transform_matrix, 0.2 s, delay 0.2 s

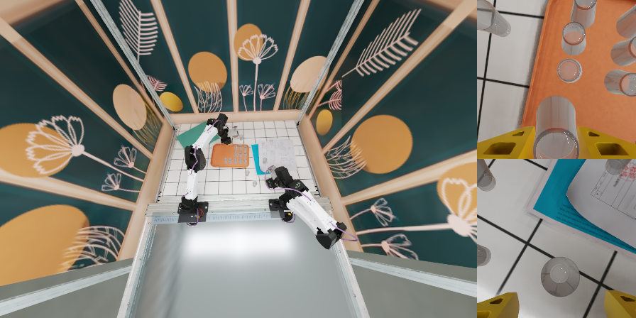R 152 -220 101, 52 29 -80, 49 -87 1, 51. L 458 50 134, 15 -38 -91, -98 -15 -11, 25. Camera -167 -11 946, 49 0 -87, -3 -100 -2
right matrix: 0.698 0.488 0.524 0.152 0.396 -0.873 0.286 -0.220 0.596 0.008 -0.803 0.101; gripper: 0.051
left matrix: 0.092 -0.984 0.154 0.458 -0.913 -0.145 -0.381 0.050 0.397 -0.106 -0.912 0.134; gripper: 0.025

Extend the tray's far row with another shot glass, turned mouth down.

right matrix: 0.712 0.489 0.504 0.154 0.401 -0.872 0.279 -0.219 0.576 0.004 -0.817 0.092; gripper: 0.046
left matrix: 0.106 -0.987 0.124 0.458 -0.920 -0.144 -0.366 0.050 0.379 -0.075 -0.923 0.119; gripper: 0.011
